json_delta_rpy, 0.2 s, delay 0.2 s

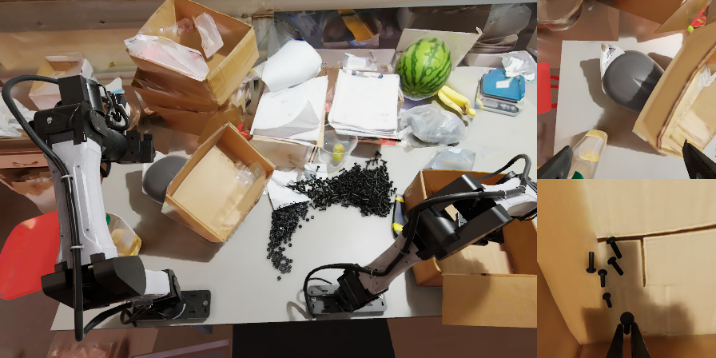R 122 -549 80, 0 1 -100, -27 -96 0, 5. L 273 280 312, 48 2 -88, 3 -100 -1, 92. Camera -177 -34 865, 55 0 -83, -3 -100 -2

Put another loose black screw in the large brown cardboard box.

{"right": {"position": {"x": -0.6, "y": -0.7, "z": -4.6}, "rotation": {"roll": -0.1, "pitch": -0.1, "yaw": 0.0}, "grip": 0.00}}
